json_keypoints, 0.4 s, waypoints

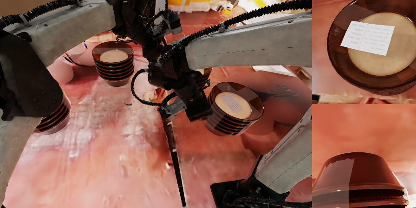R 241 -226 95, 9 -57 -82, 100 3 9, 63. L 443 -132 184, 14 -77 -63, -97 1 -24, 58. Camera -15 -14 465, 62 -14 -78, -13 -99 7
{"right": {"points": [230.3, -157.1, 193.4, 200.2, -226.9, 91.8, 282.7, -224.1, 99.2]}, "left": {"points": [425.9, -40.0, 259.4, 404.7, -131.6, 175.1, 480.9, -132.7, 193.6]}}

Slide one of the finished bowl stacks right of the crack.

{"right": {"points": [225.6, -182.4, 186.6, 187.7, -263.6, 96.4, 271.6, -261.8, 98.6]}, "left": {"points": [425.9, -40.0, 259.4, 404.9, -131.6, 175.2, 480.7, -132.7, 193.5]}}
